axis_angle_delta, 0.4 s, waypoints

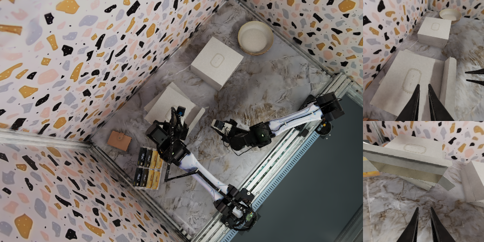R 337 70 126, 82 14 -55, 23 -97 10, 22. L 476 157 215, 28 -70 -66, -94 -35 -2, 16. Camera 367 282 1164, 10 -13 -99, -79 -62 0

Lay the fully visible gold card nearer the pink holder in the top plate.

right position: -0.6 -14.9 0.9; rotation: -0.83 0.21 0.51 20.5; gripper: 2.2
left position: -6.9 12.0 -0.5; rotation: 0.94 0.32 0.14 19.0
